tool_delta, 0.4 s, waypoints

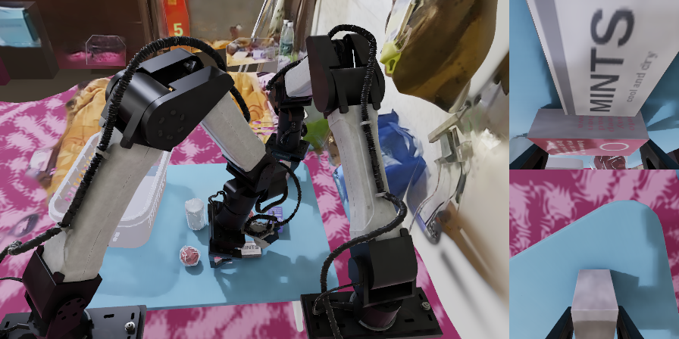R 105 637 700, 1 100 -2, 93 -1 -37, 38. L -59 646 459, -34 94 -4, 11 0 -99, 82. Camera 666, 3 67 74, 100 -4 0

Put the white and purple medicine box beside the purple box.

R499501504500501500492 L498503505500499502501
